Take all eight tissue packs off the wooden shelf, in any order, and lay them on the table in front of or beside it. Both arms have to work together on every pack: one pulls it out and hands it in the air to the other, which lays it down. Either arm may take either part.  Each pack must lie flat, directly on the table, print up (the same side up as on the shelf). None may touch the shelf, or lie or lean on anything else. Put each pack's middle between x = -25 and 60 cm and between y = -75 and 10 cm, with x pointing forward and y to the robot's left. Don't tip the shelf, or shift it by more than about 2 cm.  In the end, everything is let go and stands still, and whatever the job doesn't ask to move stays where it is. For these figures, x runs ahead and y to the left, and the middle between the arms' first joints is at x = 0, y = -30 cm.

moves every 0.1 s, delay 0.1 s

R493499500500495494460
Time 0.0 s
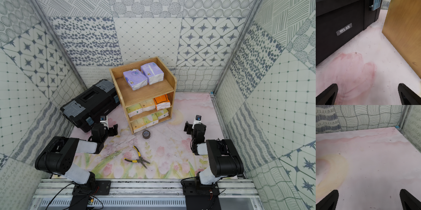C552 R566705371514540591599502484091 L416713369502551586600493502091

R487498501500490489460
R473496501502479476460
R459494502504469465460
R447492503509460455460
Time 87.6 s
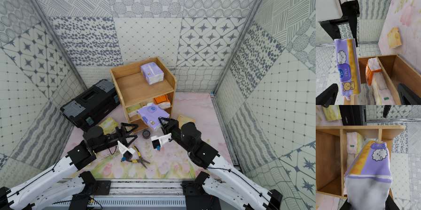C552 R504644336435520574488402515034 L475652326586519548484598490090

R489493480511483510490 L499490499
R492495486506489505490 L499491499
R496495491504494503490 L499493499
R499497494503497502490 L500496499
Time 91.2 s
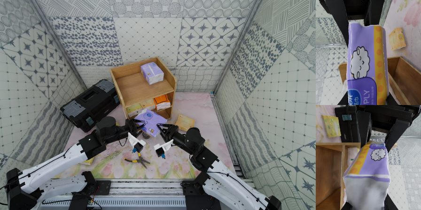C552 R501648330421509560494400507032 L486647333585524547480597487035

R500505498501500499469 L503505500501501502466
R501506498501500499540 L503506500
R502506498501500499540 L503506500
R502506498501500499540 L503507500
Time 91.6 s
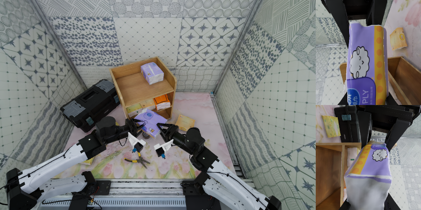C552 R501648330421509560494400507052 L486647333585524547480597487035

R502505497501500499512 L502506501
R512505489501500500506 L502504501
R523506481 L502503501
R531507474 L492503495
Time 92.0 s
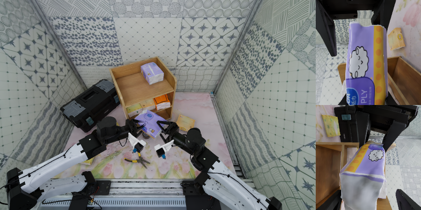C552 R503647329421507560494400505079 L486648333584525547479597486034

R532511473 L482503489
R519511492495501496460 L468514483501499501490
R506512512492502493460 L460526478500497502490
R497499541490507492460 L467554484498492504490
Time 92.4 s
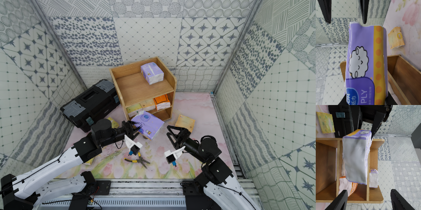C552 R513644323422503563497400501051 L480648329584524549480597488034

R495479559492511492460 L479574491496487506490
R496463572494515493467 L505586506494485508490
R499458577494518494490 L526579518496484506490
R502458579494520494500 L551555533499486501490
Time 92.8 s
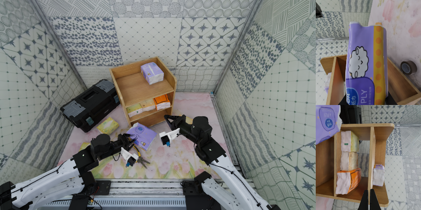C552 R510639339428515568490401512000 L474668324578532553473595482034

R504462580492522493500 L566535541502488496490
R506463576491522493500 L573513543505491491490
R507467574490522493500 L580487545509493484490
R509481558490519494500 L569475538510495482490
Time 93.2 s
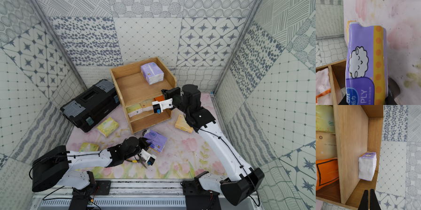C552 R507620370444524579486403519000 L495697333567550556460587471034

R510494542489516495500 L552481528507496485490
R511508520490511496500 L524494514503497493490
R509511507492507498500 L508505505499498500490
R508512500494505499500 L500506501
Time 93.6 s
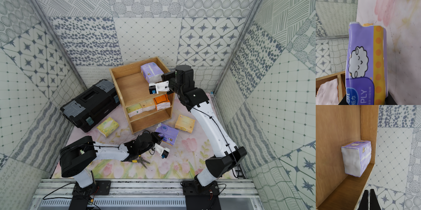C552 R507614384455530584485405527000 L510694341569540560469592474034

R506508500496504500500 L499505500
R505505500498504500500 L500503500
R505503500499503500500
R504503501499503501500
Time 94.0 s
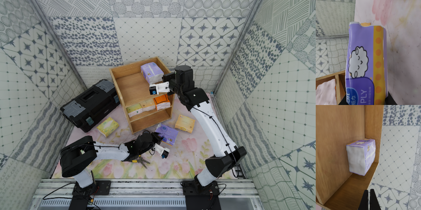C552 R508616384457533584484406530000 L510696340568542560468591473033

R504503500499503501500
R504503500499503501500
R504503500499503501500
R504503500
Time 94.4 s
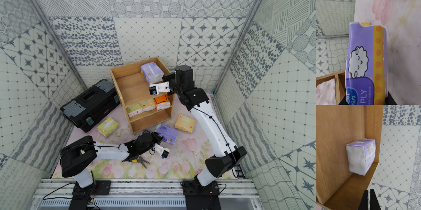C552 R508616384457533584485406530000 L510696341568542560468591473033

R504503500
R503503500
R502501500 L501498500
R502499499 L501498500
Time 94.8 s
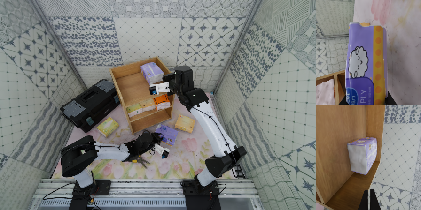C552 R509617385459534584485406531000 L510696340568543560468590473033

R501498499 L501498500
R501498498 L501498501
R500498498 L501498501
R501498498 L501498501
R501497498
R500497498
R500498498
R496498507 L502505502501501499490
R492498516 L503511504500502500490
R483498535503500501500 L506524507500505500490
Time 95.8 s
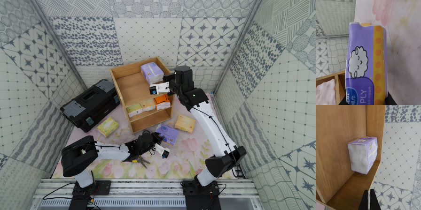C552 R509617385459535584486406532000 L510696341568542560468591473033

R476501551503500501500 L508532509500507501490
R472505561504500502500 L511536511500510500490
R470504563504499502500 L513535512501511499490
R476502550505499502500 L513524509502511498490
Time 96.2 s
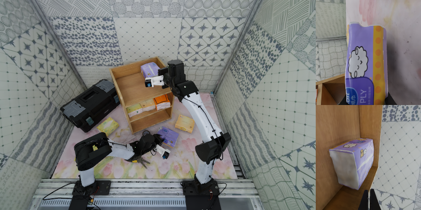C552 R502619401459532585487405530000 L513709343569544557465590472033

R483500538504500502500 L511518505502510499490
R492513517500500500500 L503516498500508502533
R497521506498499499500 L499514495499506503533
R500535499495499497500 L495514493498505505527
